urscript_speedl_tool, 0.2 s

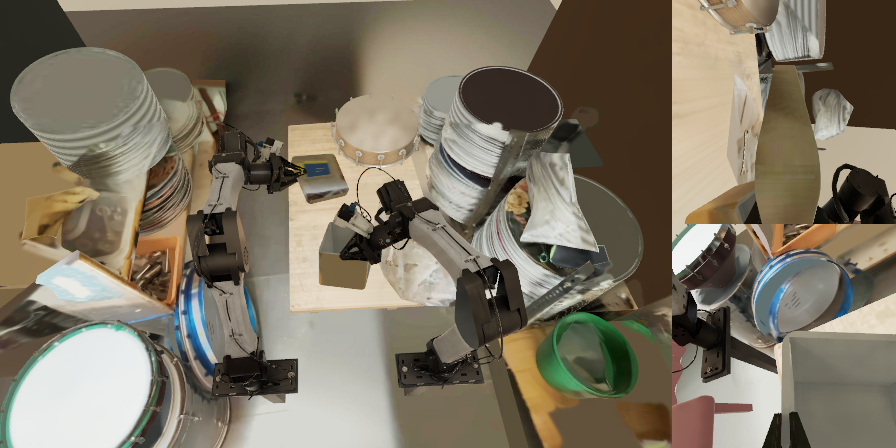R 17 795 393, -80 58 -15, 14 43 89, 6. L -98 761 621, 93 29 23, 30 -96 0, 20. Camera 964, 0 85 52, 100 1 0

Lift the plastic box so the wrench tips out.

speedl(in_tool([-0.032, -0.007, 0.064, 0.15, -0.16, -0.68]), a=5) # right
rq_move(255) # right
speedl(in_tool([0.000, 0.000, 0.000, 0.00, 0.00, 0.00]), a=5) # left
rq_move(255) # left
